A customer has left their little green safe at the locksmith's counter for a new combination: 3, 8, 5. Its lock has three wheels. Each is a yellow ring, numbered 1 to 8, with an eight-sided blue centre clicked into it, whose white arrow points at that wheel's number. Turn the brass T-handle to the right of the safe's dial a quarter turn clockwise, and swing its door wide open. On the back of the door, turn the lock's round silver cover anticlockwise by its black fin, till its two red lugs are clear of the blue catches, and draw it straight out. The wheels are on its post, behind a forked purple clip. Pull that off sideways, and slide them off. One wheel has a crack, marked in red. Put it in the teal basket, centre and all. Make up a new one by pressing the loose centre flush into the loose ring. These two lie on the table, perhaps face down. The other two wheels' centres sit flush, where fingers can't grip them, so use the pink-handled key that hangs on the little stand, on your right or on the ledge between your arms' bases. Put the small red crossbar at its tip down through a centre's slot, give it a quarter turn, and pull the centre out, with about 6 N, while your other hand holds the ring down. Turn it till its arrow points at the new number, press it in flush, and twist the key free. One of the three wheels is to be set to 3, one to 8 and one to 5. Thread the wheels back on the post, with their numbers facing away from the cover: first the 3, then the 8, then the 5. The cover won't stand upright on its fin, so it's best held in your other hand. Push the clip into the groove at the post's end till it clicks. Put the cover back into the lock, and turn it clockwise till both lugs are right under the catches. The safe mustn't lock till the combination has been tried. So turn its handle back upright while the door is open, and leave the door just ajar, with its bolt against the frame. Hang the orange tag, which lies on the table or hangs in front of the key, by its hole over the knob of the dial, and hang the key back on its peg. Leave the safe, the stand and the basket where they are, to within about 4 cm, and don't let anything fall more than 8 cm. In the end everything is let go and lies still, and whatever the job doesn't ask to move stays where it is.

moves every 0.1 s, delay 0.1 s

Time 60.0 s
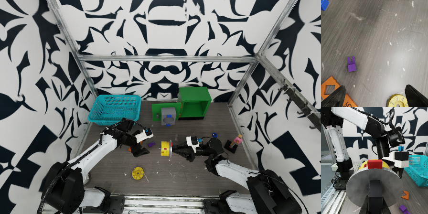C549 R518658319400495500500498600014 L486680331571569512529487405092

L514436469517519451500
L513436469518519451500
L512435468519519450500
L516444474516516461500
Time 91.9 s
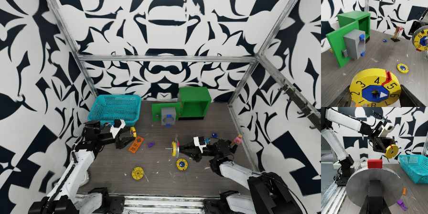C549 R526658319400495500500497600014 L465658342583532545550490414067

L439522545481465519500
L437520546481463519500
L438521547481462519500
L439520548481461519500
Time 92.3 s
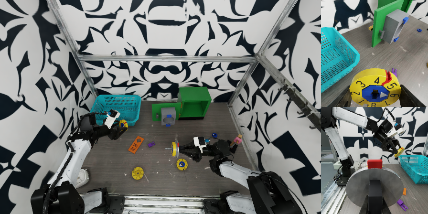C549 R526659319400494500500497600014 L449663358556554563578492438067

L445520550480462517500
L450520551479463515500
L462521552477467511500
L470522551475469507500
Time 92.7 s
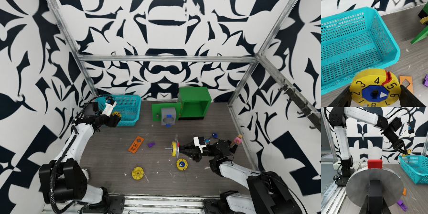C549 R526658319400494500500497600014 L435667377524572566595498468067

L478524549474470505500
L484526544472471504500
L489533531475476503500
L491540519478480502500
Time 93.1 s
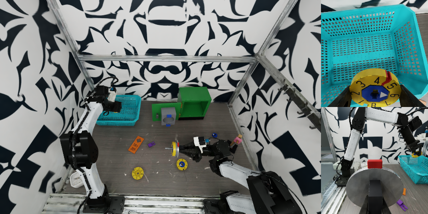C549 R526658319400494500500497600014 L432672400506583555600499492067

L491550503482486501500
L492551500487491501500
L494551500492495501500
L496552504495496501500
